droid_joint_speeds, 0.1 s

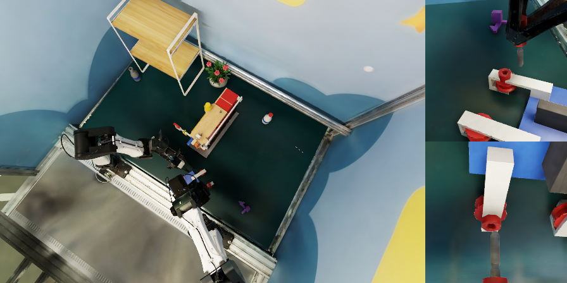R joints 65 70 46 -63 28 -97, 154 -166 100, 45 -17 -88, 33 94 -1, 14. L joints -45 105 28 56 44 19, 183 -50 70, -3 -97 -26, -100 5 -5, 18. Camera 183 -180 1007, 18 11 -98, 53 -84 1

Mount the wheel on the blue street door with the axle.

[-0.10, -0.01, -0.06, 0.03, 0.01, -0.01, 1.00, 0.00, 0.00, 0.01, -0.02, 0.00, 0.01, 0.82]
